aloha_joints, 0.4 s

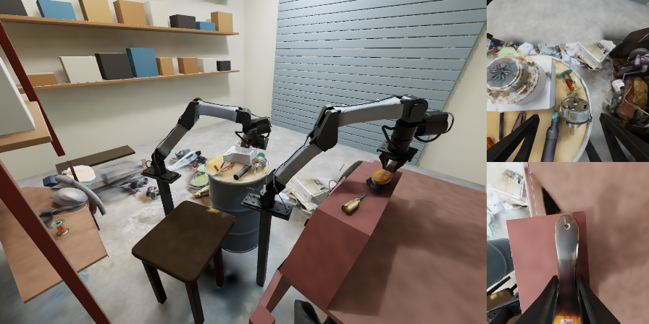R joints -72 125 138 -91 -11 -47, 170 -715 212, 26 -10 -96, -42 -91 -2, 30. L joints -69 133 124 -64 -37 -66, 283 -140 136, 64 0 -76, 4 -100 3, 91. Camera -638 -481 592, 79 36 -49, 42 -91 0
[-1.198, 2.317, 2.161, -1.115, -0.640, -1.157, 0.99, -1.259, 2.188, 2.402, -1.595, -0.200, -0.815, 0.32]

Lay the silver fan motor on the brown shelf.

[-1.204, 2.385, 2.189, -1.098, -0.635, -1.110, 1.00, -1.259, 2.188, 2.402, -1.595, -0.200, -0.815, 0.00]
